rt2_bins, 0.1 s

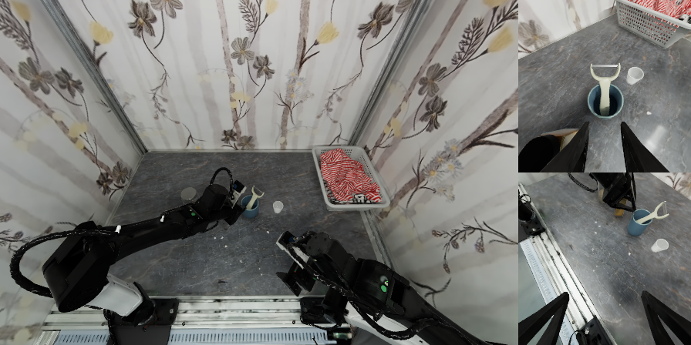R 109 -154 192, 38 54 -75, 81 -58 -1, 95. L 332 11 120, 56 -52 -65, -68 -74 0, 43. Camera -58 -60 804, 63 -1 -77, -1 -100 1

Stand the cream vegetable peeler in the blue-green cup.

0 128 128 128 128 128 128 0 124 131 138 130 130 128 137
